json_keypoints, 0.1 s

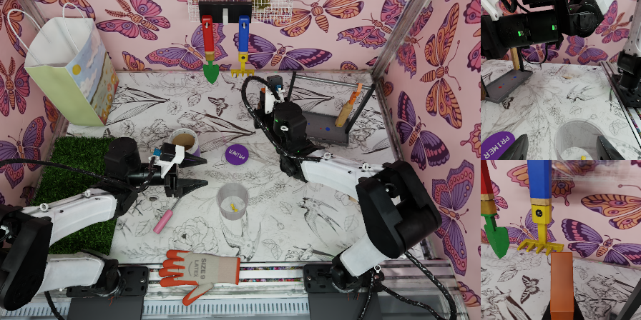R 445 -104 227, 96 23 -14, 24 -97 2, 10. L 229 57 192, 9 -99 -10, -100 -9 3, 57. Camera -93 -21 849, 47 -2 -88, -2 -100 2
{"right": {"points": [329.2, -131.5, 244.2, 441.3, -89.4, 227.2, 448.3, -118.2, 227.7]}, "left": {"points": [218.2, 176.1, 203.2, 190.5, 53.6, 192.7, 267.1, 60.6, 190.7]}}

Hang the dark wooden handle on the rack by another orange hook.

{"right": {"points": [327.8, -156.7, 240.6, 445.0, -131.8, 228.6, 447.5, -151.6, 228.7]}, "left": {"points": [229.6, 164.6, 193.2, 200.0, 42.6, 173.9, 282.0, 52.1, 166.5]}}
